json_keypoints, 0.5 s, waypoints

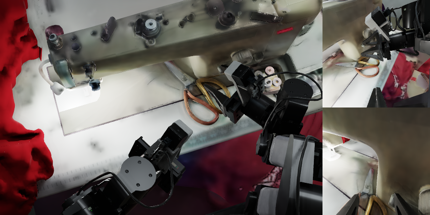R 303 -254 86, 84 49 -24, 51 -86 4, 54. L 182 -127 163, 44 -79 -42, -87 -49 0, 0. Camera 19 -36 989, 27 -9 -96, -30 -95 0
{"right": {"points": [202.2, -312.3, 115.2, 284.1, -222.1, 85.0, 321.6, -285.3, 87.7]}, "left": {"points": [128.4, -32.4, 213.9, 172.9, -132.2, 163.3, 190.4, -122.4, 163.4]}}

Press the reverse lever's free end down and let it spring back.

{"right": {"points": [203.5, -318.1, 96.4, 286.7, -231.9, 58.7, 321.0, -297.4, 57.3]}, "left": {"points": [128.6, -32.5, 213.9, 173.1, -132.3, 163.4, 190.6, -122.6, 163.4]}}
